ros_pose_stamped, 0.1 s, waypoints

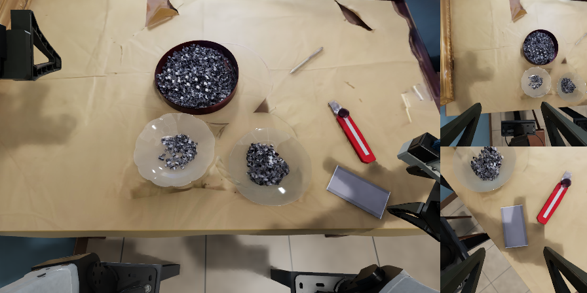R 183 -317 97, 27 42 -87, 80 -59 -4, 92. L 271 266 309, 46 -2 -89, -1 -100 2, 92. Camera 59 1 549, 40 3 -92, 4 -100 -2
right_pose: {position: {x: 0.1831, y: -0.3165, z: 0.0972}, orientation: {x: -0.864, y: -0.431, z: -0.223, w: 0.133}}
right_gripper: {position: 0.0922}
left_pose: {position: {x: 0.2706, y: 0.2663, z: 0.3091}, orientation: {x: 0.971, y: -0.002, z: 0.239, w: 0.012}}
left_gripper: {position: 0.0922}

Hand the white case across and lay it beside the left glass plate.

right_pose: {position: {x: 0.1825, y: -0.3174, z: 0.0798}, orientation: {x: -0.842, y: -0.466, z: -0.235, w: 0.136}}
